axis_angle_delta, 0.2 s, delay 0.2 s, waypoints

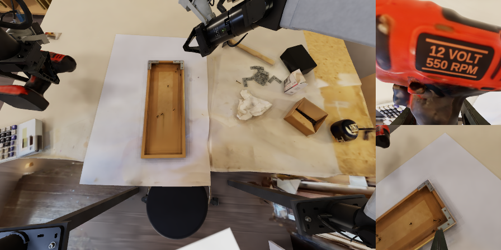R 489 -33 91, 23 72 -66, 78 -54 -31, 0. L 404 361 79, -12 1 -99, -2 -100 0, 56. Camera 149 1 414, 29 -6 -96, -7 -100 4

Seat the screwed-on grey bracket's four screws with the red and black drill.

right position: -0.1 -0.1 0.0; rotation: -0.52 -0.40 -0.75 0.6
left position: 1.5 -0.1 3.3; rotation: -0.12 -0.99 0.00 5.2; gripper: 1.6
